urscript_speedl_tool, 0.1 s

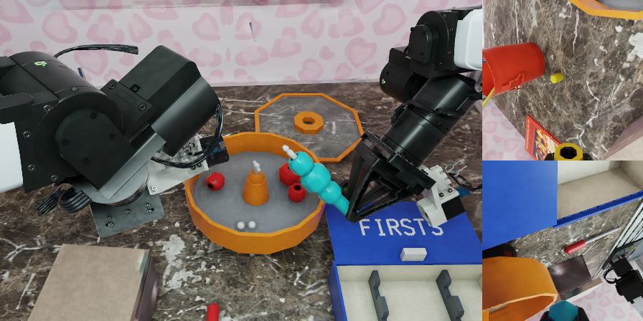R 146 412 337, -57 74 -37, 4 -42 -91, 15. L -139 364 330, -22 77 59, 33 63 -70, 15. Camera 543, 0 70 71, 100 0 0

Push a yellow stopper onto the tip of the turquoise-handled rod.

speedl(in_tool([0.000, 0.000, 0.000, 0.00, 0.00, 0.00]), a=5) # right
rq_move(254) # right
speedl(in_tool([0.150, -0.068, -0.025, 0.33, 0.27, 1.04]), a=5) # left
rq_move(255) # left
